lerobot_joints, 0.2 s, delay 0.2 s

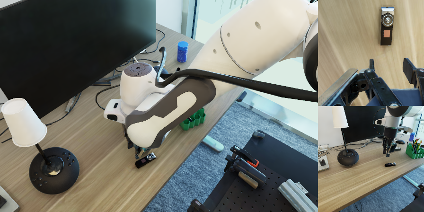R joints 3 33 11 -115 1 149 -65, 596 158 99, 1 12 -99, -97 23 2, 48. Camera 232 436 842, 44 -49 -75, -74 -67 0
{"j1.pos": 3.0, "j2.pos": 32.6, "j3.pos": 10.5, "j4.pos": -114.6, "j5.pos": 0.6, "j6.pos": 149.3, "j7.pos": -65.1, "grip.pos": 54}

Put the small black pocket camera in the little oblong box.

{"j1.pos": 8.6, "j2.pos": 33.9, "j3.pos": 5.9, "j4.pos": -113.5, "j5.pos": -4.4, "j6.pos": 148.1, "j7.pos": -58.3, "grip.pos": 54}
